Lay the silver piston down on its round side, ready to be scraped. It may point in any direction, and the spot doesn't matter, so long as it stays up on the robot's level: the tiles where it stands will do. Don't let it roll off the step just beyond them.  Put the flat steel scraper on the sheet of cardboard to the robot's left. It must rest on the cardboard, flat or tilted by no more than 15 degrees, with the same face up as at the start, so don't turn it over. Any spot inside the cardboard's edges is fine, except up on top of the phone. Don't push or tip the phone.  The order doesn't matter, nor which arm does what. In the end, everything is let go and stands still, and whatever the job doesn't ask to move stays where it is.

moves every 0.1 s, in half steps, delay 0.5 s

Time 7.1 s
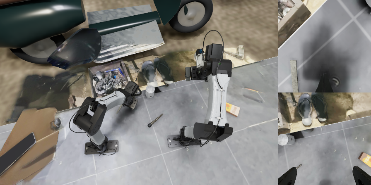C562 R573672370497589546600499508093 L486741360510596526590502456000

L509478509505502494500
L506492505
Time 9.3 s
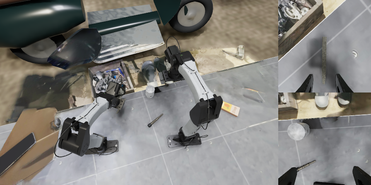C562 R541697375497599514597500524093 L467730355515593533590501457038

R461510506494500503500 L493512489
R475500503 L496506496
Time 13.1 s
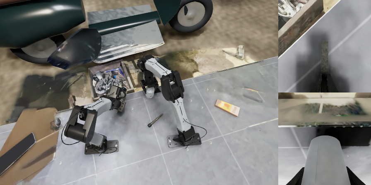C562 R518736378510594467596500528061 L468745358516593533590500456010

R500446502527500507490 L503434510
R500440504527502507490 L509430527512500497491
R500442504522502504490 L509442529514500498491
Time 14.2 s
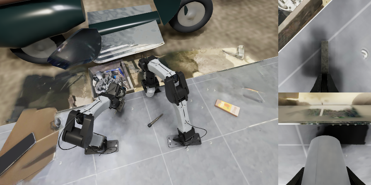C562 R518733378505597477596501528061 L467739354514596526590499456010

hold
hold
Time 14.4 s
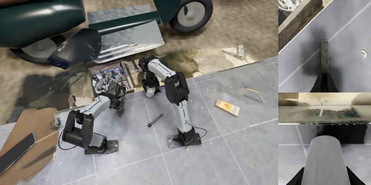C562 R518732378505597478596501528061 L467738355514595527590499456010

hold
hold
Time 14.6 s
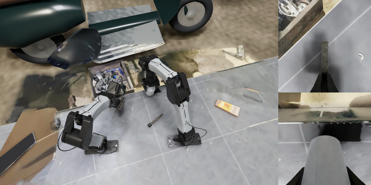C562 R518729379505598481596501528061 L467736357515594529590500456010

hold
R492500495506498503490 L486492497
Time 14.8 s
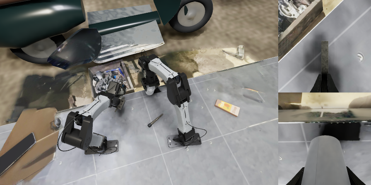C562 R518728379505598482596500527061 L468735357515594530589500455010

R489498491512498505490 L473482493
R480496478523500509490 L443466490500496498491
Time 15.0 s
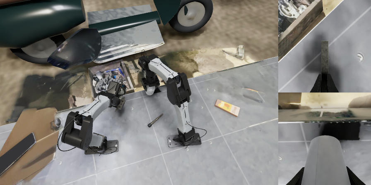C562 R518728378505598482596500527061 L468735357515594530589500455010

R475492469533500510490 L415454489502494498491
R466488456545502511490 L383454482504482498491
R461488448553504514490 L366460478504474498491
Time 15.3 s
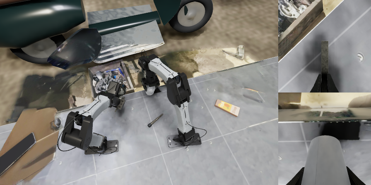C562 R518728378505598482596500528061 L467735356515595529590500456010

R462492442557506514490 L350478472504460498491
R468496444559510512490 L346492470502450496491
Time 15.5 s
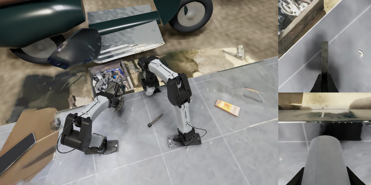C562 R516728378503599486596501528061 L465734355514595529590500457010

R471504449561512511490 L347500466502444496491
R473508453563514511490 L347506462500442496491
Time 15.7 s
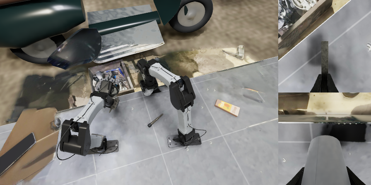C562 R513728375499600498595501530061 L456730354511595529593500463010

R476512457565516511490 L347506466500440496491
R480512464567518511490 L342508469500438496491
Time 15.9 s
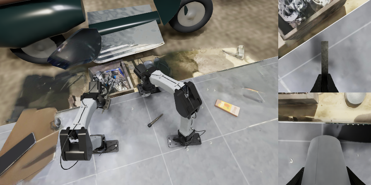C562 R508726371492599515595503532061 L443726352507595531597501476010

R483512468569518511490 L340508469500436496491
R487512470571520512490 L339508467500434496491
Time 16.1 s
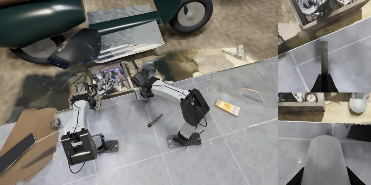C562 R503725365485594531594504534061 L428725349501594533600501494010

R494510479565520509490 L335510464502430496491
R503516486558522502490 L333512462500426496491
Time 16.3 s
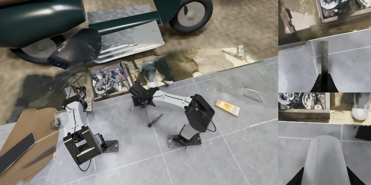C562 R496726358478584550594504535061 L411725344492594532598501519010

R517520496545520497490 L333514458500424496491
R520514502537518496490 L332514458500422496491
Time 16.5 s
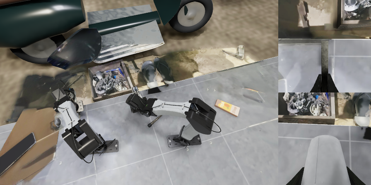C562 R491727353473573563593504536061 L397724342486594531593501537010

R523510509525516493490 L332522456500424498491
R525510511517514490490 L332532454498428496491
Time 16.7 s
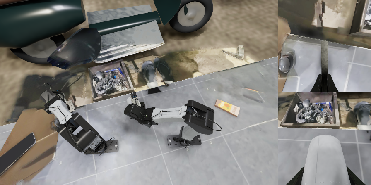C562 R488727349468562572593506536061 L387724340482594529587501550010

R523512510511510491490 L356550455498444496491
R519514510509508491490 L378564457499458494491
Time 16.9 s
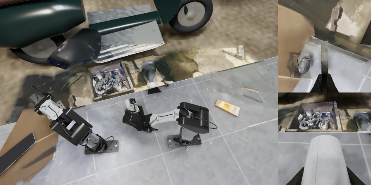C562 R485728346468549581594505534061 L369724337476594524572500569010

R517516508507508491490 L417564465499476494491
R515516508507506493490 L440556474498486496491
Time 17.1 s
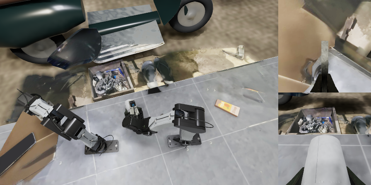C562 R485728346469545584594505533061 L358724335473594521561500579010

R513512505507506495490 L470540483498494498491
R510506503504504496490 L481528488
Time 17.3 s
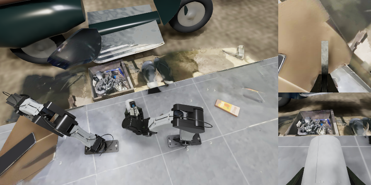C562 R486727346470542586595503531061 L344725333469594517546500589010

R504502502 L491524489
L491524489
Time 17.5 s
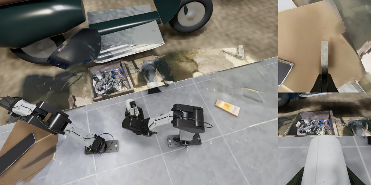C562 R486727347471542586595503530061 L335729330468594513537500593010

L491524489
L493524489
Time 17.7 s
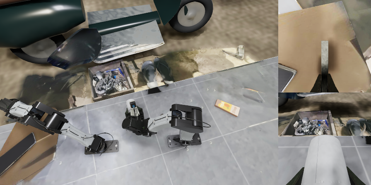C562 R487729347473541587596501529061 L331731329468594512534500594010

L495522489
L499516492
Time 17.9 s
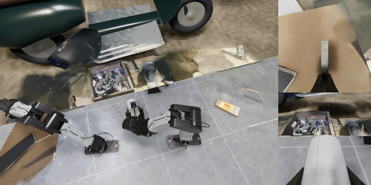C562 R488729348475540588596499528061 L330732329468594512534500594010

L498508496
L500504498
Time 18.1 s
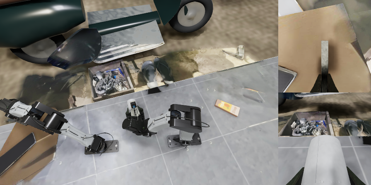C562 R488729348475540588596499527061 L330732329468594512534500594010

hold
hold
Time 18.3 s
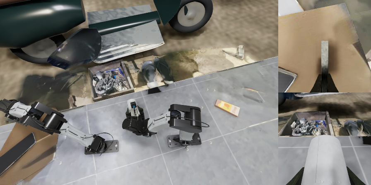C562 R488729348475540588596499527061 L329734328468594511533500594010

hold
hold
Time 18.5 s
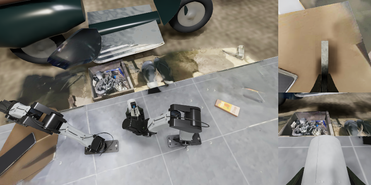C562 R488729348475540588596499527061 L329734328469594511533500595010

R500514500502498500490 L502512500
R500526500504500500490 L502524500
R506552499506500497490 L506544499
R510566499509500495490 L515562496499500494491
R512560499507500493490 L521566494497500490491
R516548500503502490490 L521556494497500490491
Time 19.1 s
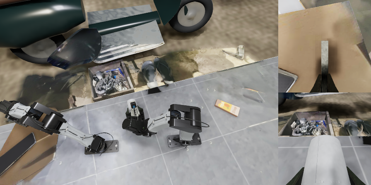C562 R488729348475539588596500528061 L329734328468594511533500595010

R512522501503502494490 L517536496499500494491
R506506503 L517520496
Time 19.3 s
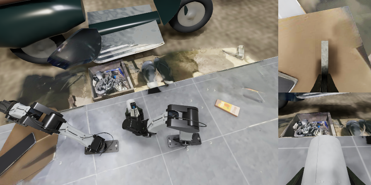C562 R487731348473538589596502528061 L327735328466593512533500595010

R508506501 L517514496
R508506501 L517514496
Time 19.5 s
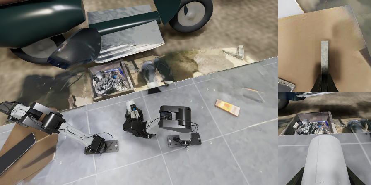C562 R486737347472536589596503529061 L327739328466593512533500595010

R508506501 L515512496
R508506501 L515512496
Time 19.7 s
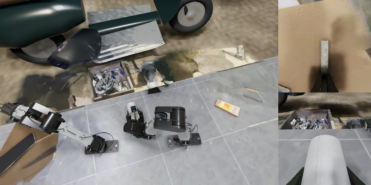C562 R487740347473536590596500528061 L327742328467594511533500595010

R506506501500500496533 L512508497498500496530
R506506501500500496533 L508504497500500498530
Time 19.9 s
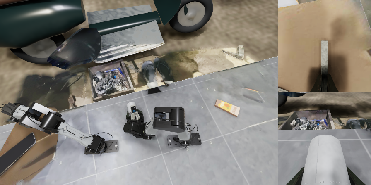C562 R487740348474535590596500528061 L327743328467594512533500595010

R504506500498500496526 L508502499500500498520
R502506498 L506502497
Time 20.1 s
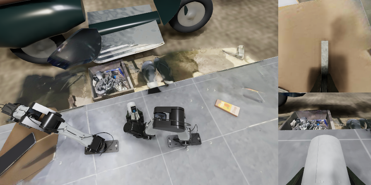C562 R487740348474535590596500528061 L328744328467594511533500595010

R500506498 L506502497
L506502499
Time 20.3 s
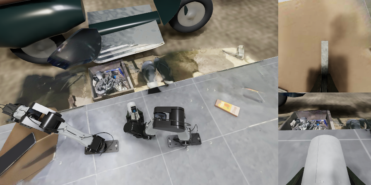C562 R488740348474535590596500528063 L328744328468594511533500595014

R498486496 L506488497
R499470494494498501500 L506472499
